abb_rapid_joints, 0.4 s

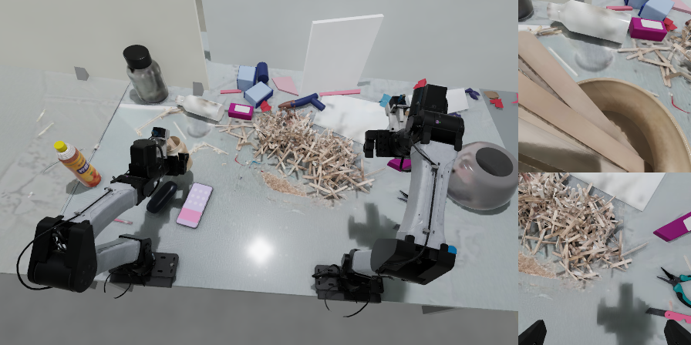R joints -12 77 96 -83 -6 -12, 280 -350 311, 46 2 -89, 3 -100 0, 95. L joints -6 64 27 2 4 -6, 331 262 134, 80 -16 -58, -11 -99 13, 80. Camera -190 -44 940, 51 3 -86, 7 -100 1
T_ROB_R: MoveAbsJ [-11.7,77.1,96.4,-82.6,-6.0,-12.2], vmax, fine, tool0;
T_ROB_R: g_MoveTo 94.6;
T_ROB_L: MoveAbsJ [-6.3,63.7,26.8,1.7,4.3,-6.2], vmax, fine, tool0;
T_ROB_L: g_MoveTo 80.2;

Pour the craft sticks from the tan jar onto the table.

T_ROB_L: MoveAbsJ [-18.3,63.0,29.4,-7.2,-1.4,-14.7], vmax, fine, tool0;
T_ROB_L: g_MoveTo 38.7;
